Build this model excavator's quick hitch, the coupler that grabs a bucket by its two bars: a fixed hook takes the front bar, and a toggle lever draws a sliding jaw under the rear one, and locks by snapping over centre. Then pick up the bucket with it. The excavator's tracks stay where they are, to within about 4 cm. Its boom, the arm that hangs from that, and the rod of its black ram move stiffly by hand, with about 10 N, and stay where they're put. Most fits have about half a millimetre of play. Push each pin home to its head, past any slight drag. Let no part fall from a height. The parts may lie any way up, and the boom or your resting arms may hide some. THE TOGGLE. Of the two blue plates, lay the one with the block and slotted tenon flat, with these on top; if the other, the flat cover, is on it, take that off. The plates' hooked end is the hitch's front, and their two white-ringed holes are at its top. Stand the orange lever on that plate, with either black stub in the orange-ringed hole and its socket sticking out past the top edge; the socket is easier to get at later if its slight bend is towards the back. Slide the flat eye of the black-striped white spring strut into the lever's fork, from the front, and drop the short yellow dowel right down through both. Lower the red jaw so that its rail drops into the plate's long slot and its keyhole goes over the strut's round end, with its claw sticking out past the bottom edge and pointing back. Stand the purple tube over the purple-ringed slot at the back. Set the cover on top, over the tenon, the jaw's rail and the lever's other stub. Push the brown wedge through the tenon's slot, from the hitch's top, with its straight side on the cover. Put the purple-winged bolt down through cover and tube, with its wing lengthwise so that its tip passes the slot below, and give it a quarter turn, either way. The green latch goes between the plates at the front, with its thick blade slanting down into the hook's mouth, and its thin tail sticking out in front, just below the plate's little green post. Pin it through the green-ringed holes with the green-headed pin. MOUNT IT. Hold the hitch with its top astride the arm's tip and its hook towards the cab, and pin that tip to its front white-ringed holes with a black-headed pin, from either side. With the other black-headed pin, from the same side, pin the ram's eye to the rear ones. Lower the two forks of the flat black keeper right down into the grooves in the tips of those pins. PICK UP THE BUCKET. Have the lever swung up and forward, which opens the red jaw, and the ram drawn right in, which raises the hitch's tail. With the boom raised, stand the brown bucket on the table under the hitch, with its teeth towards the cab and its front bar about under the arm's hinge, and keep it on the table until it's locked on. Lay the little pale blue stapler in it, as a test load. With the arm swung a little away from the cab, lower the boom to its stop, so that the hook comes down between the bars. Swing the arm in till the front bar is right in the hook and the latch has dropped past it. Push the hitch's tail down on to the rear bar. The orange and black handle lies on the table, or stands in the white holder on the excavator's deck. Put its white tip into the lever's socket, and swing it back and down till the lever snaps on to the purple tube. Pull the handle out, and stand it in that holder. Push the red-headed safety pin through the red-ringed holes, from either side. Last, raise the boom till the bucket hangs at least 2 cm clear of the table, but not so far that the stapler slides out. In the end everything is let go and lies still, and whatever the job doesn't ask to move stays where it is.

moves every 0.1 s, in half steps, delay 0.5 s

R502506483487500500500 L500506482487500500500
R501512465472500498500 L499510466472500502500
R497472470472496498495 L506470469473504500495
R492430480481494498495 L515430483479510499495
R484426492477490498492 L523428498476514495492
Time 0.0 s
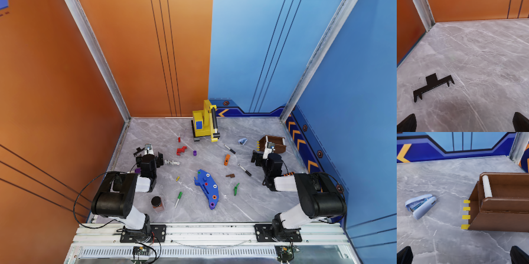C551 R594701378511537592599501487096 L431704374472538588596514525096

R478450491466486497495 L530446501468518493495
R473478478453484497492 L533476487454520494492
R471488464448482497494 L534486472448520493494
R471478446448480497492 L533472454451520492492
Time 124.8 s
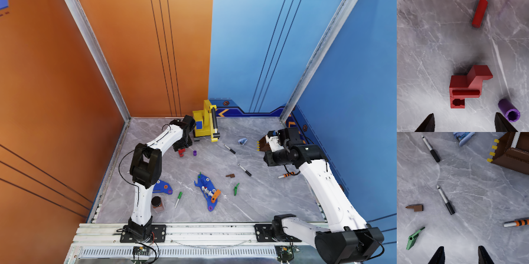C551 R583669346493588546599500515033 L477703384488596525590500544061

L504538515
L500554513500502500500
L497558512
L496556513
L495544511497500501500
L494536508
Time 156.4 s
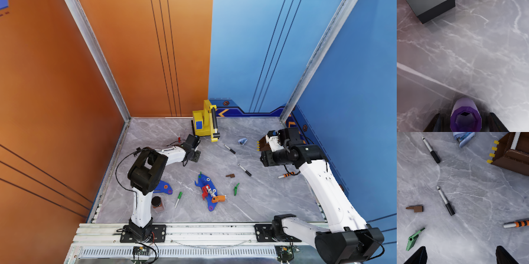C551 R583669347493588547599500515068 L496721383519585549593500463049

hold
hold
L503500499500500500460
L503500499500500500460
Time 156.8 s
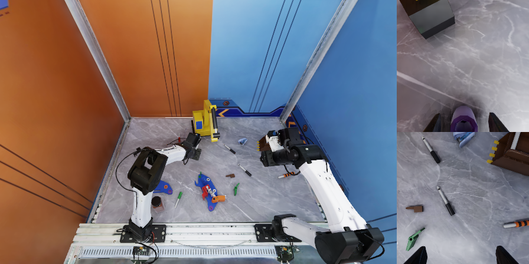C551 R583669347493588547599500515068 L497718385520583551593500463049

L500500500500500500472
L499500502500500500480
L500500500500500500479
L501500498500500500479
L497490492496502503490
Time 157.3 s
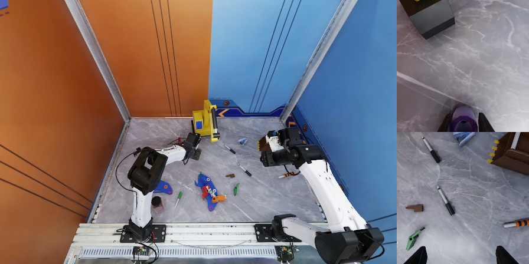C551 R583669347493588547599500515068 L497718385520583551593500463029

L493480488494502504490
L498454463494506504490
L504430440497514501490
L503414402500520500490
L503412368502526501490
L498436343496530503490
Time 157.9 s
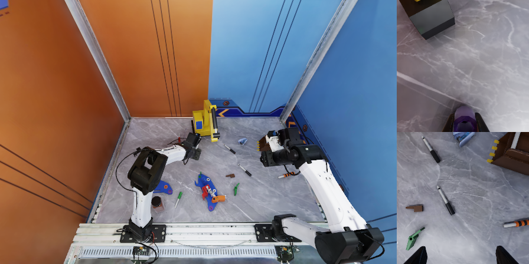C551 R583669347493588547599500515068 L497718385520583551593500463022

L495458340493532505490
L492472341492534507490
L494476342493536505490
L506482345496536505490
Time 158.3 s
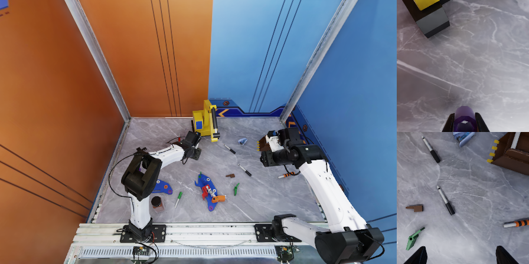C551 R583669347493588547599500515068 L497708378522583551591500459022

L514490351497538501490
L530508359497538501490
L541524364497538501490
L558542375497536501490
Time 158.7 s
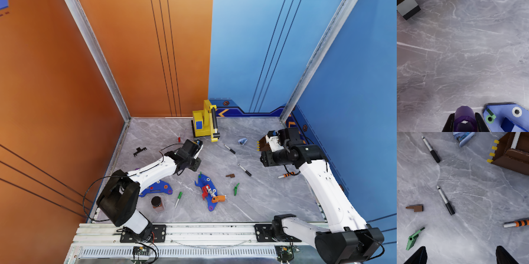C551 R583669347493588547599500515068 L499698356530582548584500446022

L567550384499534497490
L571554399502530496490
L572560406502526496490
L547568434501518498490
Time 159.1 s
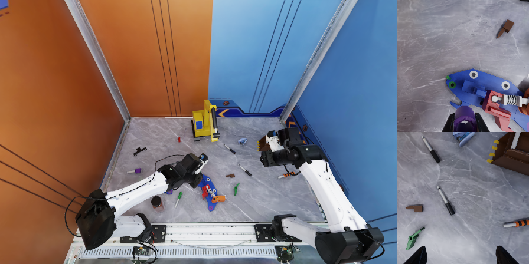C551 R583669347493588547599500515068 L505693334542581541570500429022

L525572457501510498490
L499564484500502500490
L489552495501498503490
L489530499
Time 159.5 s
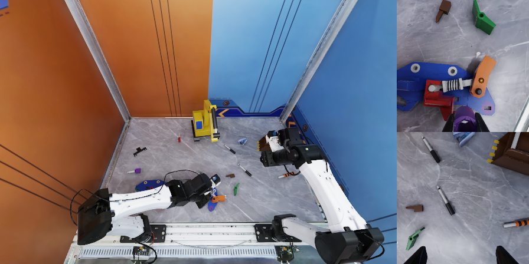C551 R583669347493588547599500515068 L515699315549582530553499415022

L491516500
L490510497
L488512497
L487514496
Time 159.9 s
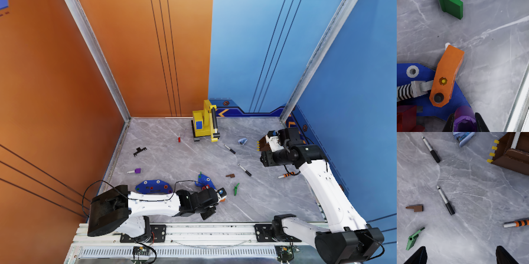C551 R583669347493588547599500515068 L521712305550583524544500410022

L487510496
L492504498
hold
hold
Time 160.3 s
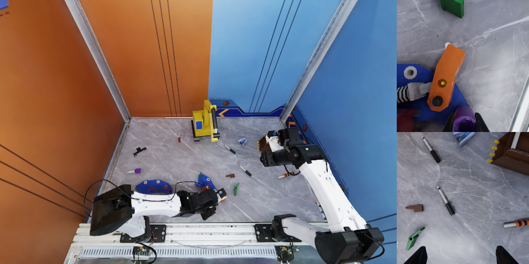C551 R583669347493588547599500515068 L521713306551583525545500411022

L500496500
L500496500
hold
hold
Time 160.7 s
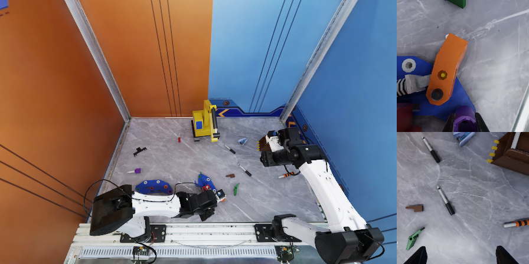C551 R583669347493588547599500515068 L520715305549583525545500411022

hold
hold
hold
L503500499
hold
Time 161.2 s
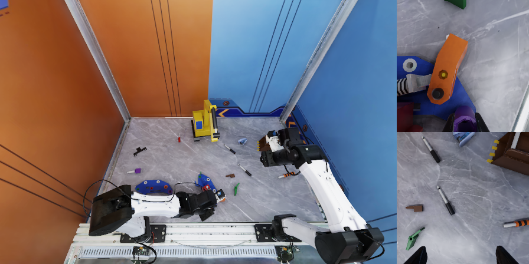C551 R583669347493588547599500515068 L520715305549583525545500411022

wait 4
L502502501
L502504501
L501506503
L499508502499500502490
L497512501
L496516500497500505490
L496516500497500505490
L494516499497500505490
L496514500497500505490
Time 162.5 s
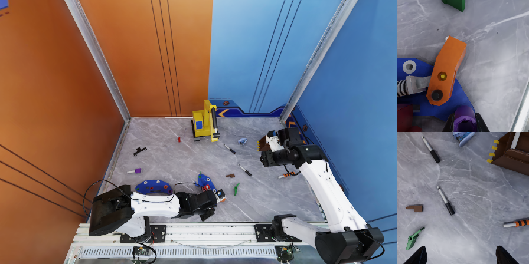C551 R583669347493588547599500515068 L520714305550583526545500411022

L496514500497500505490
L496514500
L496510500
L497508501
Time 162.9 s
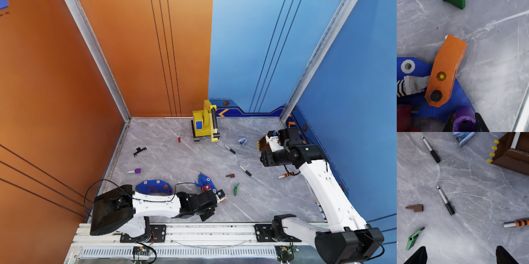C551 R583669347493588547599500515068 L520715305549583525545500411022

L497508501
L497508501
L497508501
L496508500
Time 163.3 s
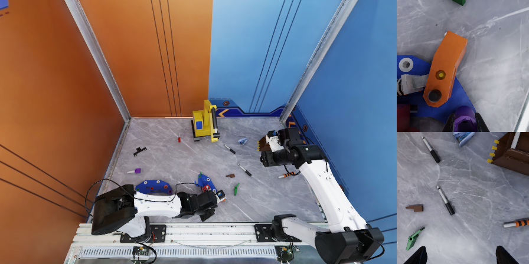C551 R583669347493588547599500515068 L520716305548584525545500411022

L496508498
L495508497
L495506496
L495506497
L495506497
L495506497
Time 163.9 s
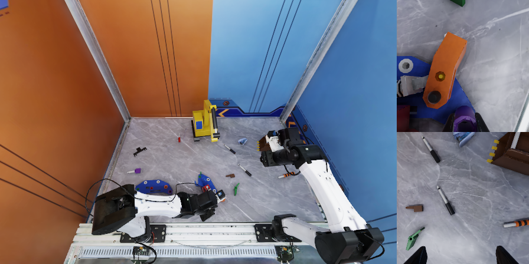C551 R583669347493588547599500515068 L520716305549584525545500411022

L495506497
L495506497
L492506498
L492506498
L496500498
L501494498500500500490
L496492498
L493490501502500496490
L493490501
L494492499
L494492499
